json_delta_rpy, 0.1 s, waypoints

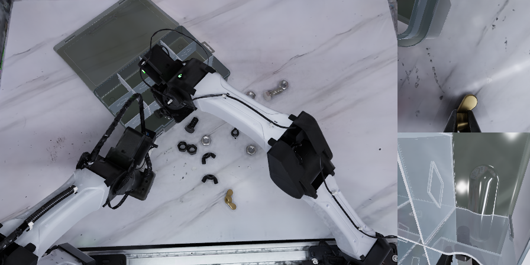R 385 104 48, 22 25 -94, -73 -60 -33, 22. L 205 181 21, 18 -9 -98, -42 -91 0, 13. Camera 12 40 901, 33 -1 -94, -4 -100 0

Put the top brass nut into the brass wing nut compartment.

{"right": {"position": {"x": -5.7, "y": -15.3, "z": 50.8}, "rotation": {"roll": 0.2, "pitch": -0.1, "yaw": -0.1}}, "left": {"position": {"x": -3.0, "y": 2.0, "z": 18.0}, "rotation": {"roll": -0.1, "pitch": -0.2, "yaw": -0.3}, "grip": 0.02}}
